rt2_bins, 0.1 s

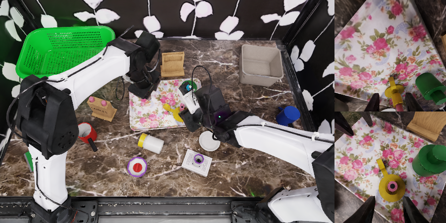R 323 -76 80, 54 42 -73, 60 -80 -1, 40. L 392 49 90, 10 -21 -97, 81 -55 21, 36. Camera -3 -2 719, 45 -1 -89, 0 -100 1

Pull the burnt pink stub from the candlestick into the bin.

0 128 128 128 128 128 128 147 128 125 126 125 133 131 157
